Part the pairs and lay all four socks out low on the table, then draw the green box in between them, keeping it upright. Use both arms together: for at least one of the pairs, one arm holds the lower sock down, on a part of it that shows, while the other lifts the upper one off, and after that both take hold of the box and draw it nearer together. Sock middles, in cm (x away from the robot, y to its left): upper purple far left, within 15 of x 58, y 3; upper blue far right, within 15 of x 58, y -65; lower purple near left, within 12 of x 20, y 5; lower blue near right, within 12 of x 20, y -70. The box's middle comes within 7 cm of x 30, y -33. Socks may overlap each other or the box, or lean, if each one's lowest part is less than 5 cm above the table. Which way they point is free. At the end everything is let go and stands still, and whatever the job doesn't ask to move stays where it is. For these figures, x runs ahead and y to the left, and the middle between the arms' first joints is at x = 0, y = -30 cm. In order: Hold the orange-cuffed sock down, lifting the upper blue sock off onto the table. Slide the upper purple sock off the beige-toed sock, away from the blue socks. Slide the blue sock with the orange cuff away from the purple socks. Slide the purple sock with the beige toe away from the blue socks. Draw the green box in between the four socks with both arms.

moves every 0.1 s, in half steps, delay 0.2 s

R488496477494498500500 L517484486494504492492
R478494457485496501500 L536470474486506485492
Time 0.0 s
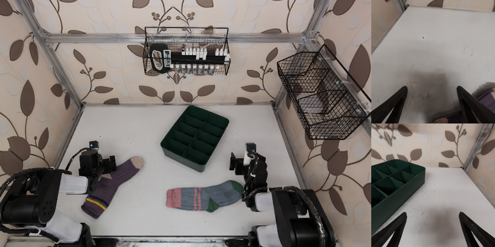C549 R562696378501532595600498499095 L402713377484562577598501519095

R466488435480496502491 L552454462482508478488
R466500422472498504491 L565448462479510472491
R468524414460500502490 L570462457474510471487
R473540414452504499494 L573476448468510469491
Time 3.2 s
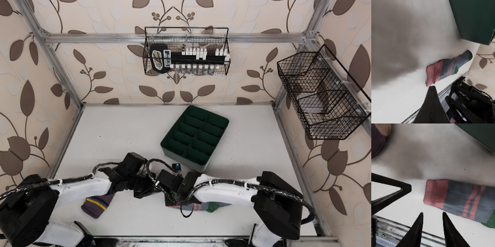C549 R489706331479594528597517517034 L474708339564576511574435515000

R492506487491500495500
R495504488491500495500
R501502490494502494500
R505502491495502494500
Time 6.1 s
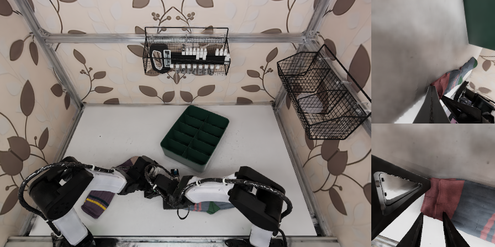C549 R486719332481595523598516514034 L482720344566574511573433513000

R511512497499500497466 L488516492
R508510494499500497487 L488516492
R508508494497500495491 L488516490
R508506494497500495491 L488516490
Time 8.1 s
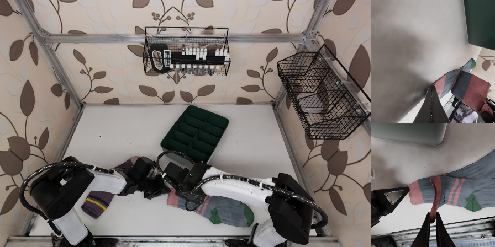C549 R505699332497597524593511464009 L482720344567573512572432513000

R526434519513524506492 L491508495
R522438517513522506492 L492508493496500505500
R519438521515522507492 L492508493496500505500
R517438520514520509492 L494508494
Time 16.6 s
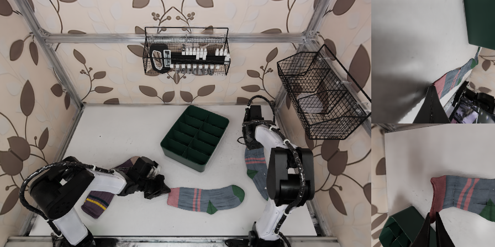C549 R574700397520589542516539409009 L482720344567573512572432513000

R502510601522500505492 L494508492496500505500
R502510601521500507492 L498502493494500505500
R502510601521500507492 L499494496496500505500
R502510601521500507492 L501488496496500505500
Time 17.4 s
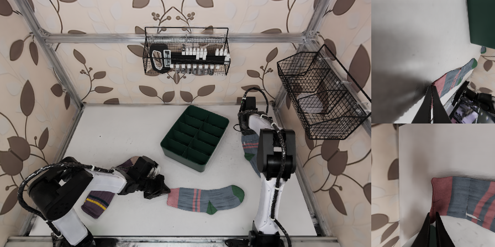C549 R574709425518584551515549414009 L481720342564576510575435515004

R503514595518502508492 L492404518508478502506
R503514595518502508492 L481406521512474502506
R504516594518502508493 L467414517511470506507
R505518592517502507493 L460422513510466509506
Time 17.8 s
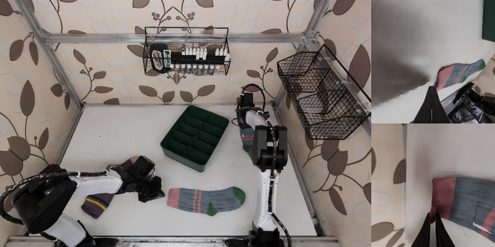C549 R574713440517581556514555417009 L475716337553584507581447523001

R502516572512500508492 L468430515508470507500
R502510540506500506492 L469438513508472507500
R503504511503500505492 L469442513508472507500
R503498503503502505517 L466438514511470506500
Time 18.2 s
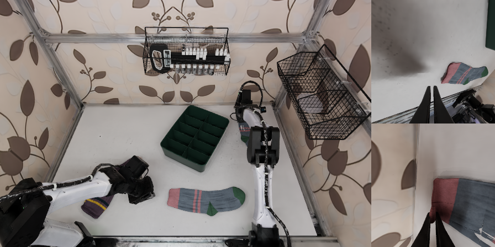C549 R574716453516577562513561422009 L465711334540591511584458535006

R503494505505502506517 L464438516511470506500
R504486501505500506513 L454442513510468507507
R503478499 L447448508510466509507
R504476495 L452452512512468508500
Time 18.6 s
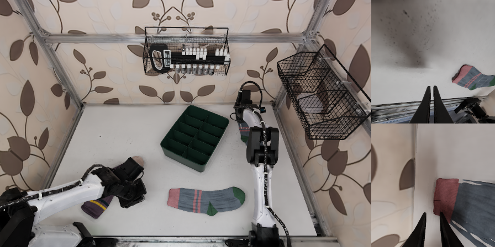C549 R574717453515577562513560421024 L455710330527596512584471546008

R501452477504500501500 L447458508512466508500
R500424460 L442466505510466509500
R499402451504498499500 L441472502510466509500
R499400445506492495500 L438478497508468513507
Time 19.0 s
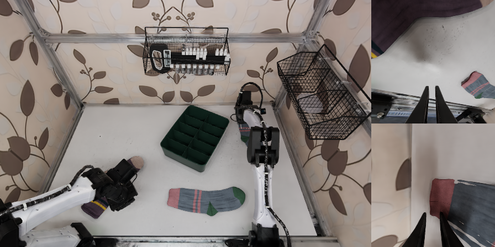C549 R574718449515579559512558419024 L443707326512598513579482559013

R497410436505488491500 L436482497508468513507
R494434427499484489500 L440482498508468513500
R494446427500482487500 L437484499508466513500
R493450429500480485500 L438484497508468515500
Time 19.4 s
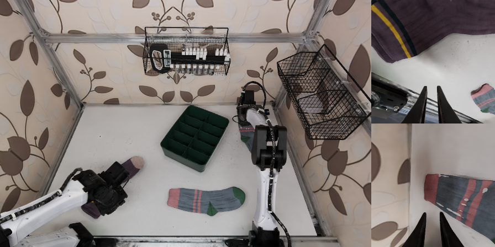C549 R574710439515581556515554417024 L432707323500599511573492568019

R491452430502480486500 L440486498508468515500
R493450462507484490500 L462484507512478508500
R495450471509486490500 L470486509513480506506
R496456473509488490500 L473486512513480506506
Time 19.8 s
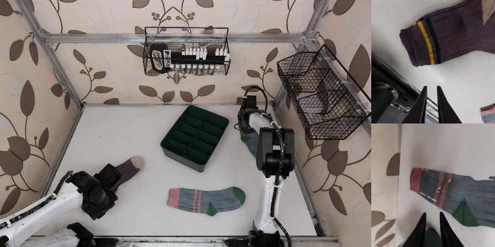C549 R574709425515585551525547415024 L421707318487599507563503578019

R495464463505488491500 L471486512513480506500
R495460471507490492500 L476486516513482504500
R494458479509490492500 L482488517516486503500
R493462481509492492500 L488488519516488501500
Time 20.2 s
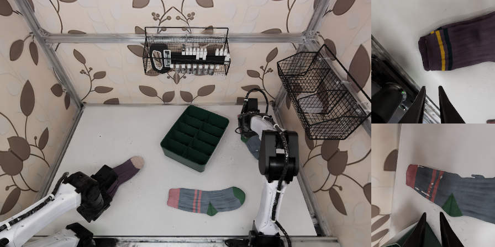C549 R574707419515585550531544416024 L416707316480598503557509582025

R495466484509492492500 L490488520517488499500
R493466487508494494500 L491486520517488499500
R495466488508494494500 L493486521517488499500
R495466488508494494500 L493488521515490499500
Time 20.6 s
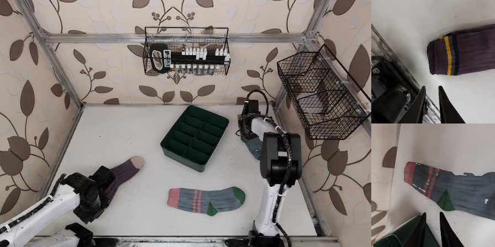C549 R573706415515586549534542416024 L412708315476597502553511584025

R496468486508496494500 L493488523515490499500
R496468492510496495500 L498488525518492497500
R497470497510498495500 L502488526518494497500
R497470501510498495500 L506488527518496495500
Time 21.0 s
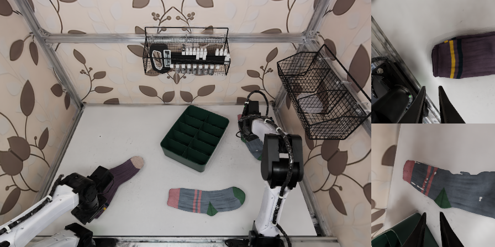C549 R573706413514586549536541416024 L410708314474597501550513586025

R499470504510498495500 L508488528516496495500
R499470504510498495500 L508488528518496495500
R499470504512498495500 L508488528518496495500
R501472504509500497500 L507488525516496497500
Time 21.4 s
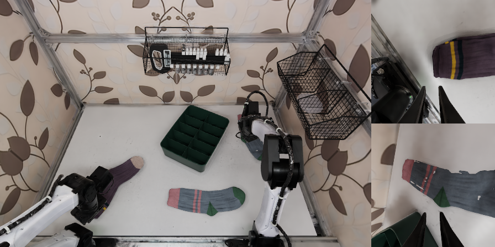C549 R573706412514586549537541417024 L410708314474596501550513586025

R500480506507500498500 L508490521512496495500
R503492505 L507492519509498497500
R501500503 L505492516507498498500
L505494512
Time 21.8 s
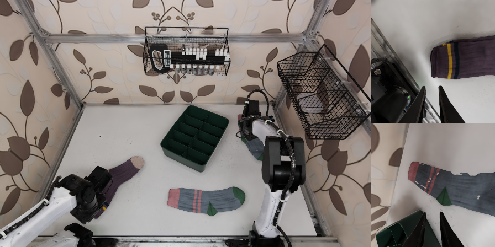C549 R573702413516584552538544419024 L410707315475597505549508587025

L503494509
L501498503
hold
hold
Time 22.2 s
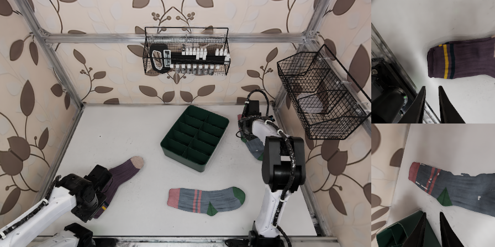C549 R573702413516583553538544419024 L410706317475597508548505588025

hold
R493502477497496497500 L489520507498502499500
R488502452495490494500 L481542515
R483502428492486491500 L476558517498506499500
R479496420493484487500 L475566513497512501500
R480492422495482488500 L485554514500512500500
